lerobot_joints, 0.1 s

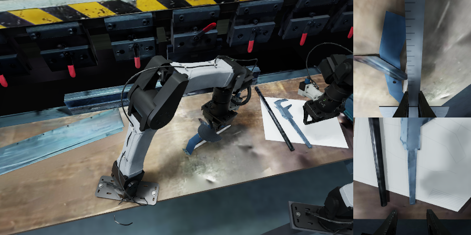R joints 6 95 72 -65 1 -19, 302 -284 95, 5 -2 -100, 41 -91 4, 41. L joints -45 114 91 -72 6 -5, 238 45 71, -14 -1 -99, -63 -77 10, 14. Camera -187 123 717, 57 8 -82, 14 -99 0
{"right_j1.pos": 5.8, "right_j2.pos": 95.0, "right_j3.pos": 72.0, "right_j4.pos": -64.5, "right_j5.pos": 1.4, "right_j6.pos": -18.6, "right_grip.pos": 44, "left_j1.pos": -45.0, "left_j2.pos": 114.4, "left_j3.pos": 91.1, "left_j4.pos": -72.0, "left_j5.pos": 6.5, "left_j6.pos": -5.2, "left_grip.pos": 15}

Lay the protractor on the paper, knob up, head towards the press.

{"right_j1.pos": 6.2, "right_j2.pos": 93.3, "right_j3.pos": 70.7, "right_j4.pos": -63.6, "right_j5.pos": 1.2, "right_j6.pos": -19.3, "right_grip.pos": 44, "left_j1.pos": -44.7, "left_j2.pos": 112.6, "left_j3.pos": 91.5, "left_j4.pos": -72.5, "left_j5.pos": 7.2, "left_j6.pos": -5.4, "left_grip.pos": 0}
